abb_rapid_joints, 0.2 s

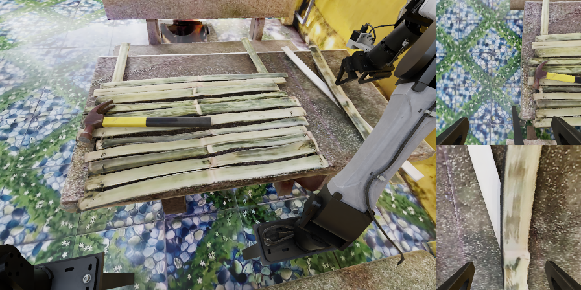R joints -40 130 117 -67 -8 -40, 388 -555 83, 24 0 -97, 0 -100 0, 82. L joints 13 77 98 -83 7 11, 279 307 300, 47 0 -88, 1 -100 0, 92. Camera -26 -19 458, 52 -17 -84, -18 -98 9
T_ROB_R: MoveAbsJ [-40.4,129.5,117.5,-66.7,-8.4,-39.8], vmax, fine, tool0;
T_ROB_R: g_MoveTo 81.6;
T_ROB_L: MoveAbsJ [12.8,76.8,98.2,-83.1,6.8,11.0], vmax, fine, tool0;
T_ROB_L: g_MoveTo 92.0;

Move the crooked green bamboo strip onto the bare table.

T_ROB_R: MoveAbsJ [-40.6,131.9,117.8,-65.5,-8.6,-40.4], vmax, fine, tool0;
T_ROB_R: g_MoveTo 80.4;
